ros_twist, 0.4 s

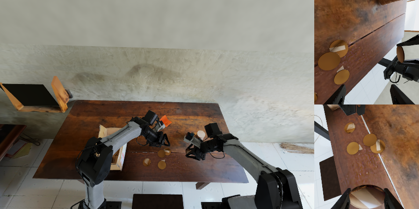R 261 -151 122, 6 65 -75, 90 -36 -23, 48. L 295 -12 134, -16 -67 -72, -24 -69 69, 66. Camera -49 47 867, 67 -2 -74, 0 -100 3

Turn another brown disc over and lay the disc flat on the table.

right_twist: {linear: {x: -0.019, y: -0.065, z: -0.073}, angular: {x: -0.48, y: 0.03, z: -0.06}}
right_gripper: {position: 0.042}
left_twist: {linear: {x: 0.002, y: 0.000, z: -0.069}, angular: {x: 0.44, y: -0.28, z: -0.24}}
left_gripper: {position: 0.066}
